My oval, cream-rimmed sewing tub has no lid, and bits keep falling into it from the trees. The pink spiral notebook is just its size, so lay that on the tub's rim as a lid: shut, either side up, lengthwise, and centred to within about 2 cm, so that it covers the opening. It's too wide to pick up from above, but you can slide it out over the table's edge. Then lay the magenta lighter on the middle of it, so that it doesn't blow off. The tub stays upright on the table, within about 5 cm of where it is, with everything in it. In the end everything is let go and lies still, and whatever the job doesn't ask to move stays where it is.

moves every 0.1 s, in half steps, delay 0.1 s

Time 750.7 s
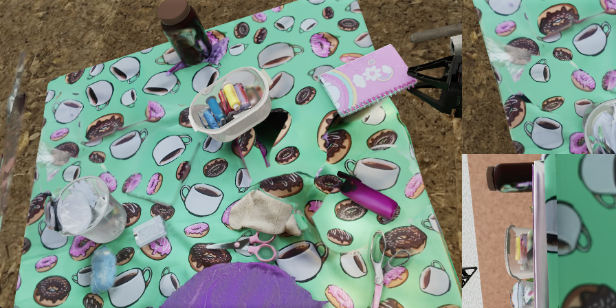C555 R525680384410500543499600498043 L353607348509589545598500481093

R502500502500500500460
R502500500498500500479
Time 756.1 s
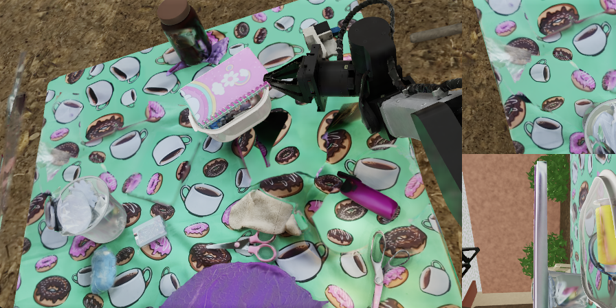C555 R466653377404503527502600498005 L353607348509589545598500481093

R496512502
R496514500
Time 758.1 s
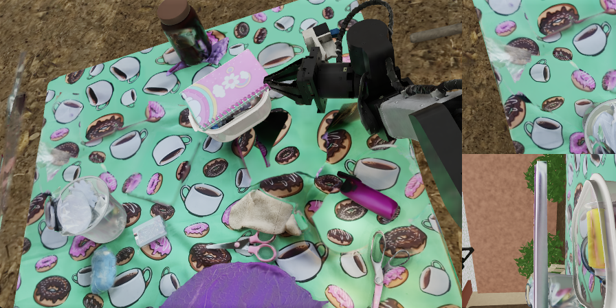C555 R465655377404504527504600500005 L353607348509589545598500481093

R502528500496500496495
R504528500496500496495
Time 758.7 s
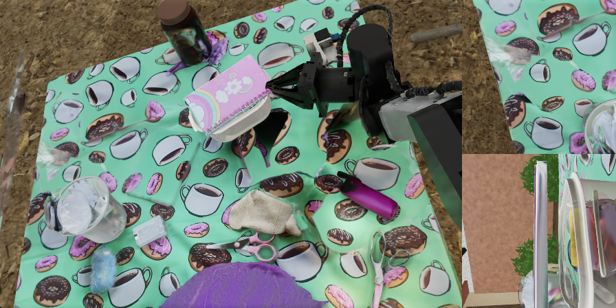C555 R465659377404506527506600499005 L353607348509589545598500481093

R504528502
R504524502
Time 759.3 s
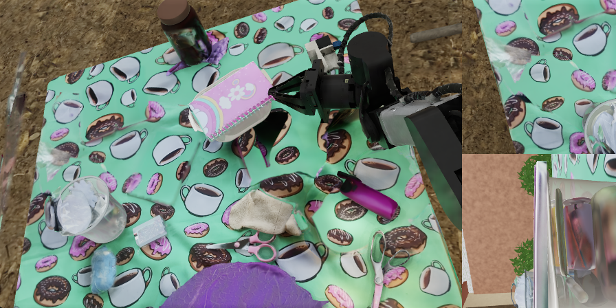C555 R465663377404506527506600499005 L353607348509589545598500481093

R504530502
R504532502
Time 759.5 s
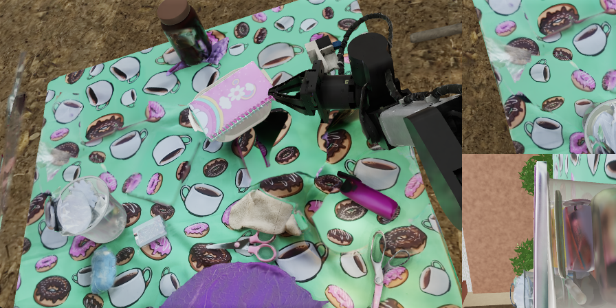C555 R465663377404506527506600500005 L353607348509589545598500481093

R500500500500500500495
R500500500500500500495
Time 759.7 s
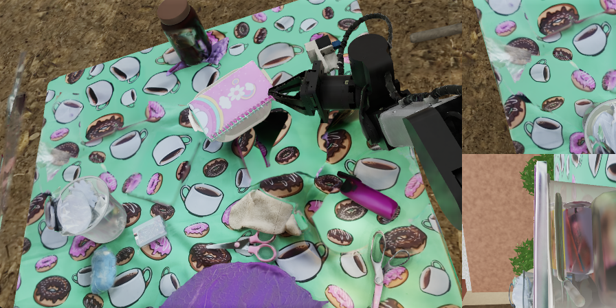C555 R465663377404505527505600502005 L353607348509589545598500481093

hold
hold
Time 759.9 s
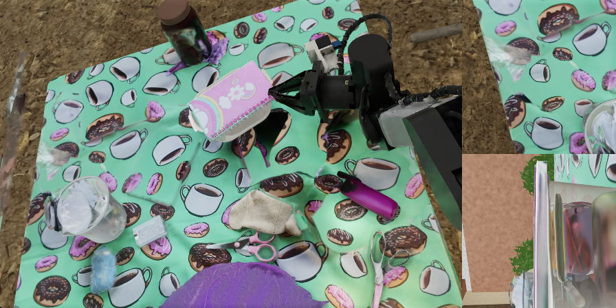C555 R465663377404505527505600502005 L353607348509589545598500481093

R500502500498500500529
R500502500500500500529
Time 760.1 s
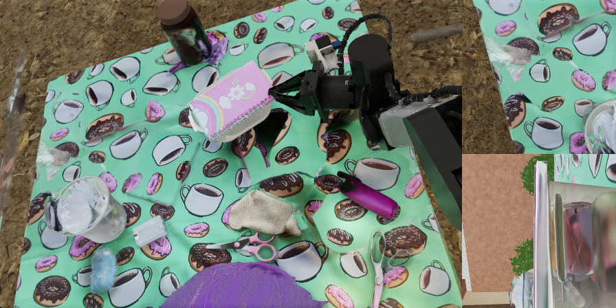C555 R465663377404505527505600502009 L353607348509589545598500481093

R500502500498500500520
hold
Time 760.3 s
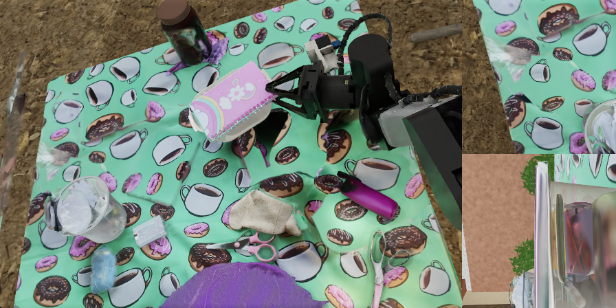C555 R465663377404505527505600502033 L353607348509589545598500481093

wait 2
R521500511498504500500
R539500522498508500500
R562492529502512498500
R582484532506516496500
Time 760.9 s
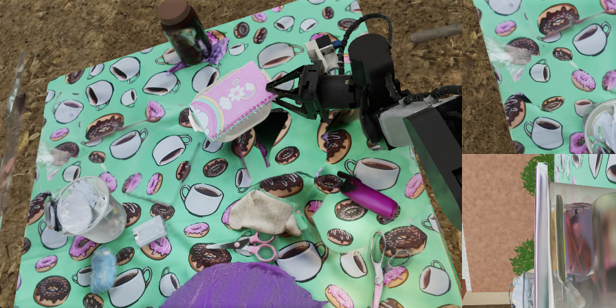C555 R466663378404505528505600502033 L353607348509589545598500481093

R595462517515516487505
R594438499525516481505
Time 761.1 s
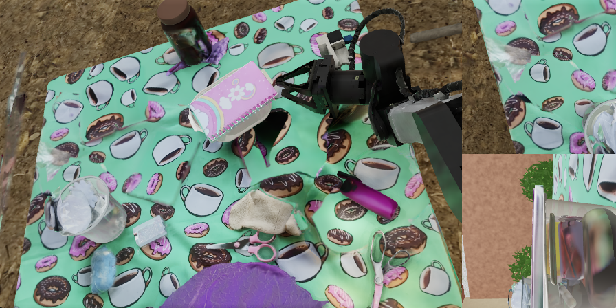C555 R472664380405506532507600502034 L353607348509589545598500481093

R578414488531512478500
R562404489535508480500
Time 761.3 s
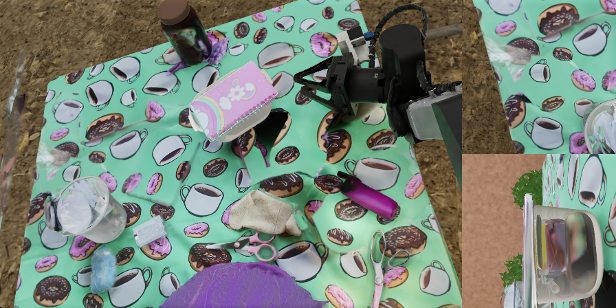C555 R479662380407509536512599505037 L353607348509589545598500481093

R542436492525506485500
R526476493511504489500
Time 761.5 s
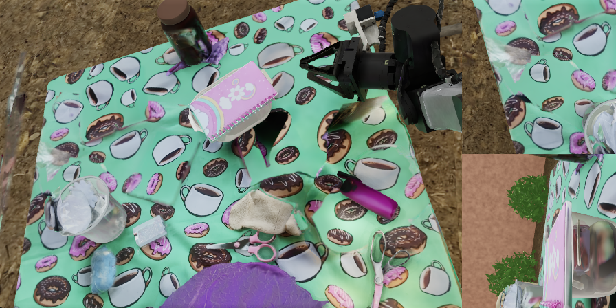C555 R483653380408509538515598515037 L353607348509589545598500481093

R518504495502504494500
R516508495498504496500
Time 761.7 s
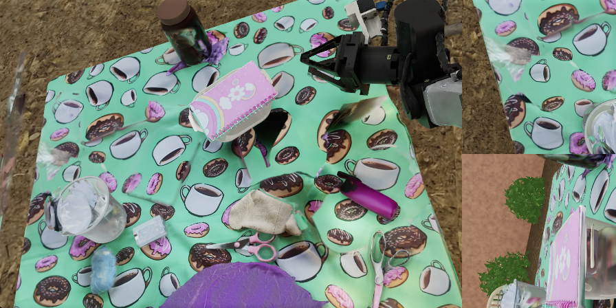C555 R483651379408509538517597519037 L353607348509589545598500481093

R516500497
R516498497
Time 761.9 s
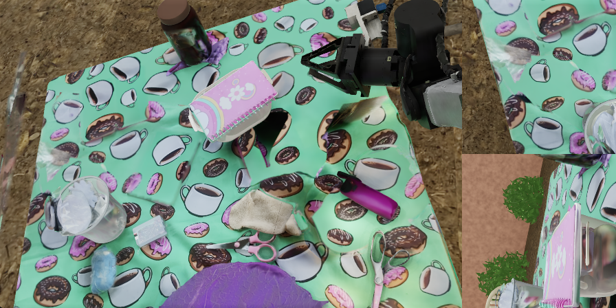C555 R484652379408510538518597518038 L353607348509589545598500481093

R514494499
R510486502
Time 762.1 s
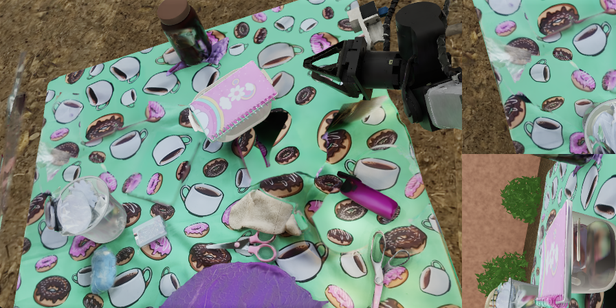C555 R484654379408511539519597517038 L353607348509589545598500481093

R504482502
R500484500
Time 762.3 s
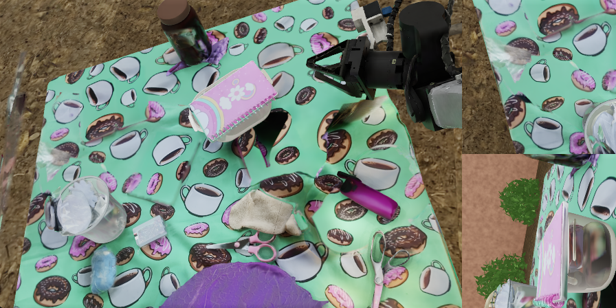C555 R486654379409511539519597517038 L353607348509589545598500481093

R498492498
hold
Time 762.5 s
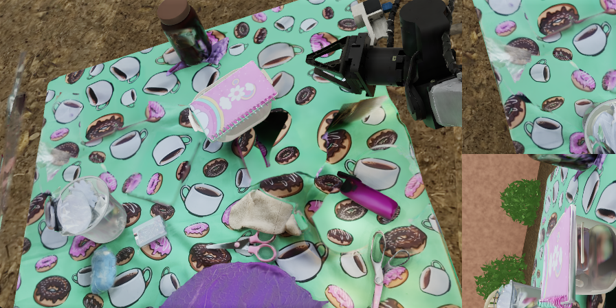C555 R486652379409511540519596518038 L353607348509589545598500481093

R498504498
hold
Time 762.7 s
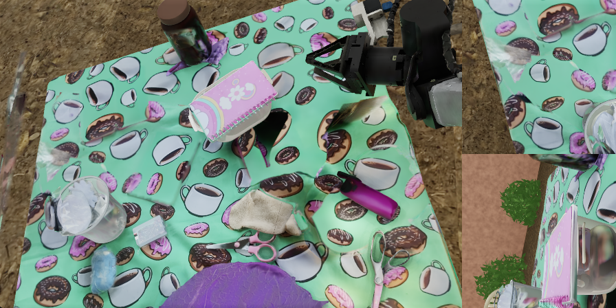C555 R486652379409511540519596518038 L353607348509589545598500481093

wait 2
R511498483506500492500
R524494467513500485500
R547482438527502473508
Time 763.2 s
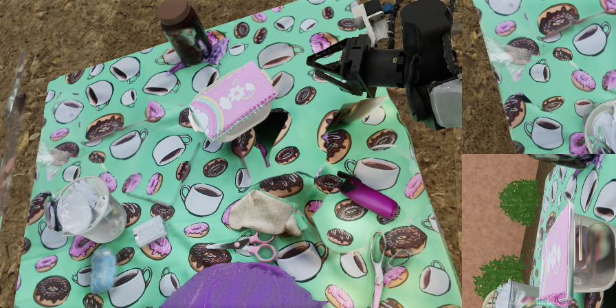C555 R486653377409512540521596518038 L353607348509589545598500481093

R566468423542502462508
R581466404554502451510
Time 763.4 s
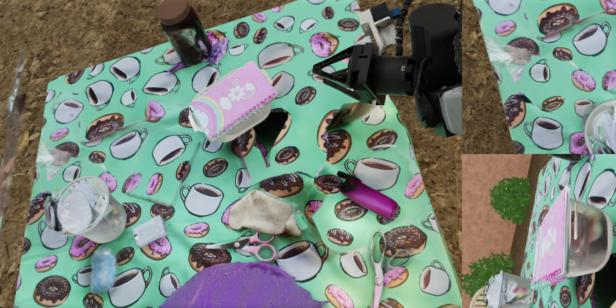C555 R490652371410516541527594523043 L353607348509589545598500481093

R589470393561500443506
R584492384561498435507
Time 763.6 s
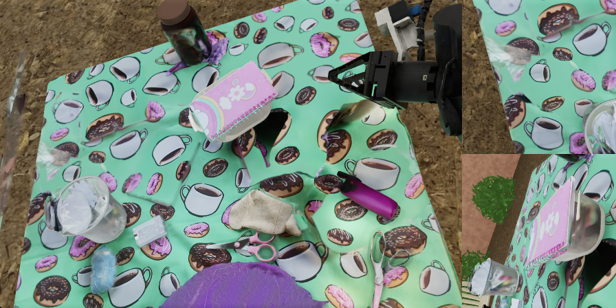C555 R497647363413520545538586535049 L353607348509589545598500481093

R576510378559494431505
R564534377554488427507
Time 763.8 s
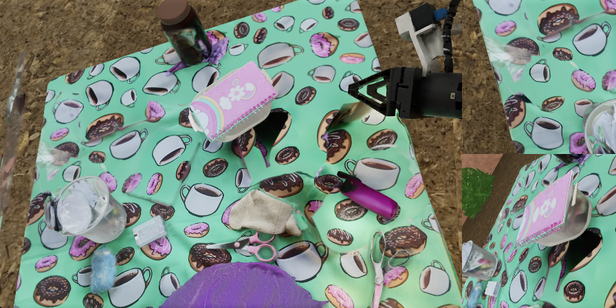C555 R504644353417526549550572548054 L353607348509589545598500481093

R556550375550484425500
R546566378544482426505
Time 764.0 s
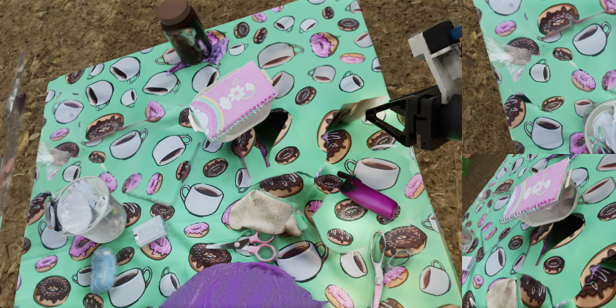C555 R509644342421532552560554559058 L353607348509589545598500481093

R540572378540480428500
R529582396533482436500
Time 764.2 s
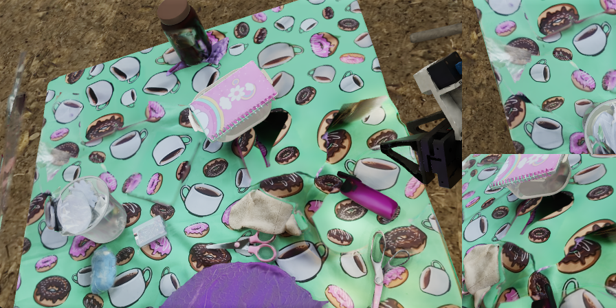C555 R512648332425539553566535567061 L353607348509589545598500481093

R520588415527482445500
R509586445516486459500
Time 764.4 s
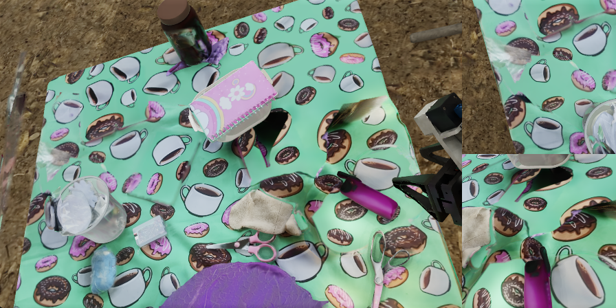C555 R515653323429545554567517572061 L353607348509589545598500481093

R500576468509490472500
R496542490507492484500
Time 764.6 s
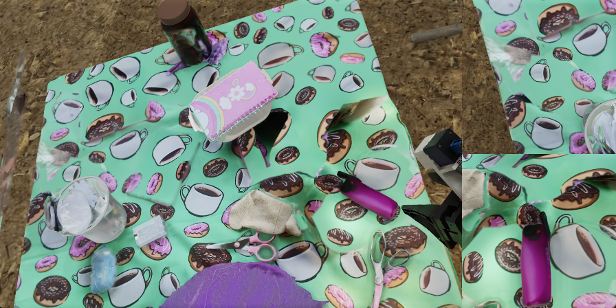C555 R516660318433551554566508575061 L353607348509589545598500481093

R494522502506496492500
R496512504
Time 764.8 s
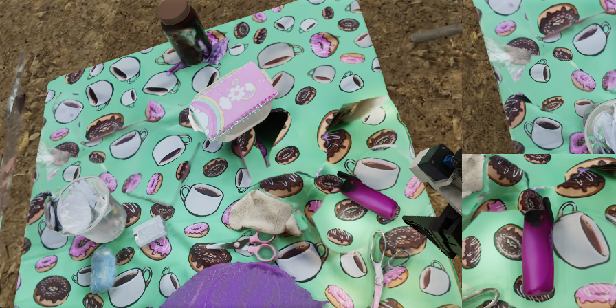C555 R516663317434553554565503576061 L353607348509589545598500481093

R494512500
R494514498
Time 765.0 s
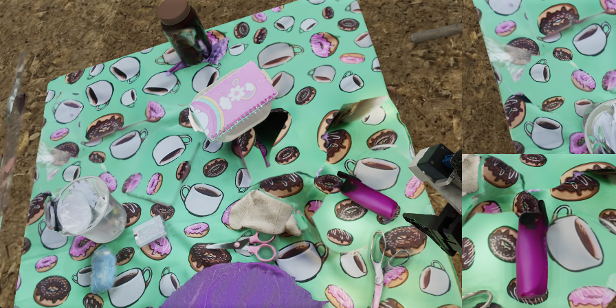C555 R517662318435552555565501576061 L353607348509589545598500481093

R492514496494498500500
R494512496
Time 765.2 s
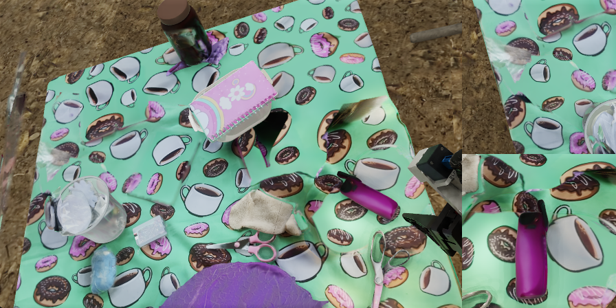C555 R516663318435552555565501576061 L353607348509589545598500481093

R496506498
hold
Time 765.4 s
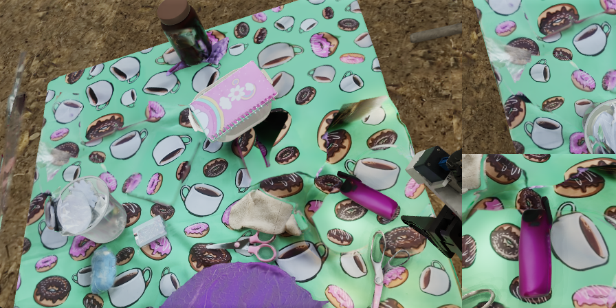C555 R516664317435553554564502576061 L353607348509589545598500481093

hold
hold
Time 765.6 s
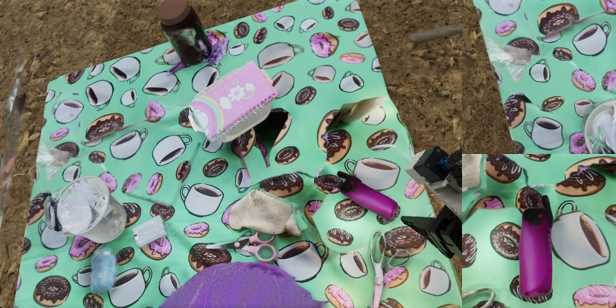C555 R516664317435553554564502576061 L353607348509589545598500481093

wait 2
R488510509
R475520519
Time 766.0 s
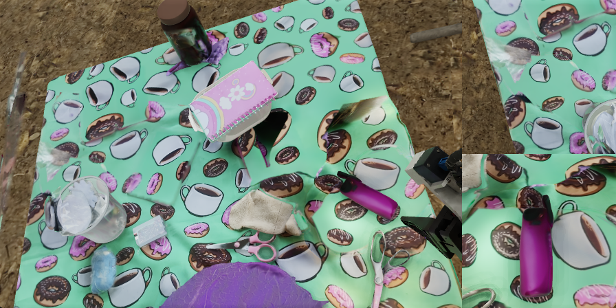C555 R516664317435553553564502577061 L353607348509589545598500481093

R458534534
R450536549506502500500
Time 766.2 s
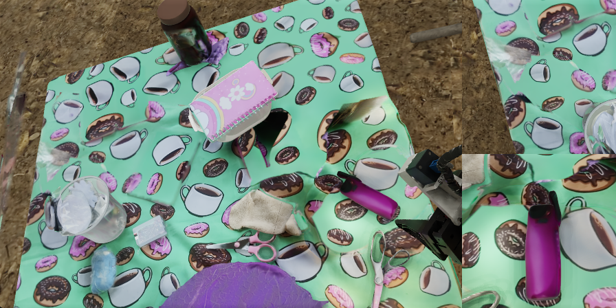C555 R513668317434555551563504577061 L353607348509589545598500481093

R453526556510502502500
R461510562514504503500
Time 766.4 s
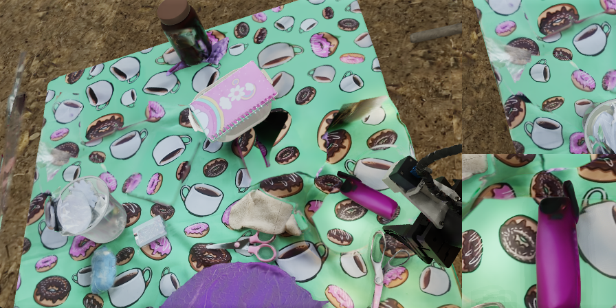C555 R508674318434558548562507578061 L353607348509589545598500481093

R469498562516506503495
R473496553516506503495
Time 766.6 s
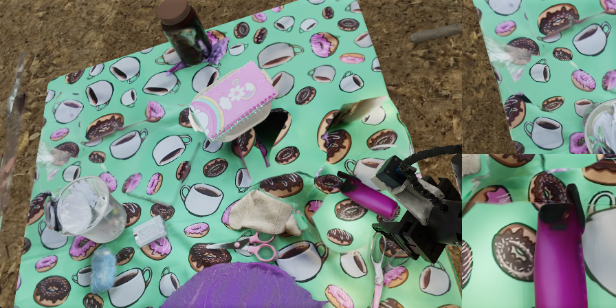C555 R505677321434557548562506578061 L353607348509589545598500481093

R474502545512506503494
R476506541510504503500
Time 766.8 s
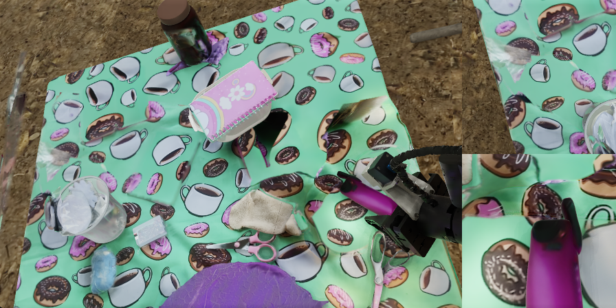C555 R503678324434556549562505578056 L353607348509589545598500481093

R478506539510504502500
R480504537510504502500
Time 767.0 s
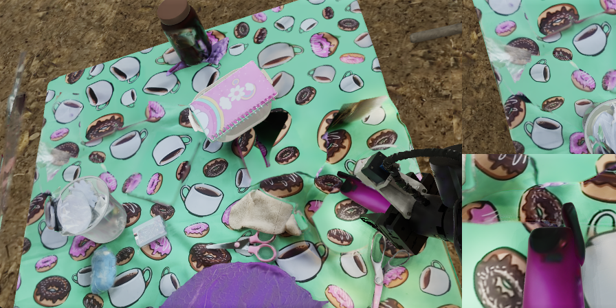C555 R501680326434556550563504578054 L353607348509589545598500481093

R487496529508504502500
R495496520506504502500
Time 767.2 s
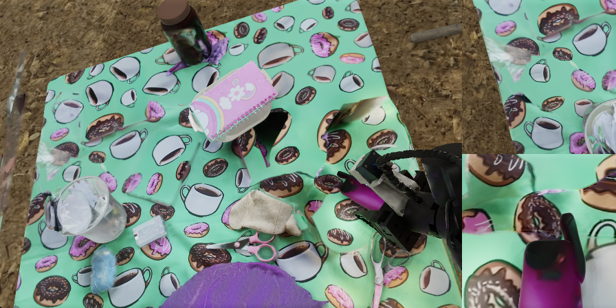C555 R499681328434555551563503578054 L353607348509589545598500481093

R501494514
R501494512
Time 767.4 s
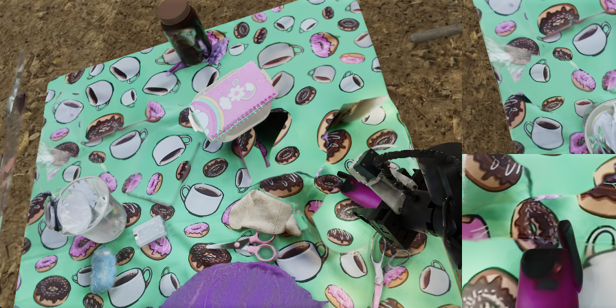C555 R499681329434555552563503578054 L353607348509589545598500481093

R500496510
R500494510
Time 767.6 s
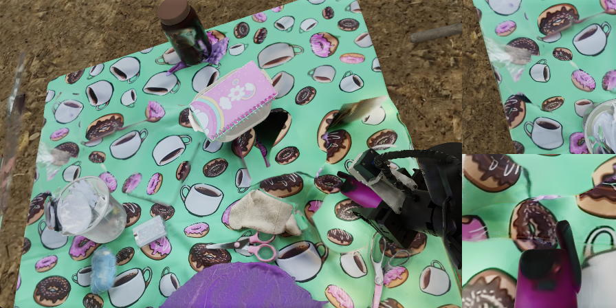C555 R499681329434555552563503577054 L353607348509589545598500481093

R500496510
R500496508
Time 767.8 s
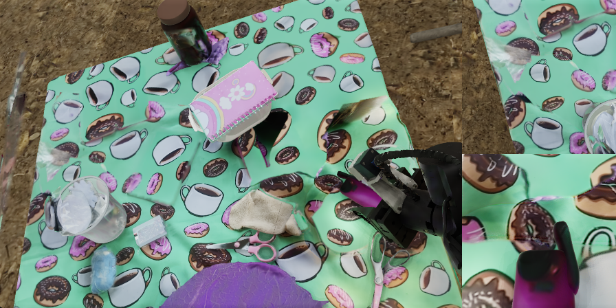C555 R499681329435554552564502577054 L353607348509589545598500481093

R500496504
hold
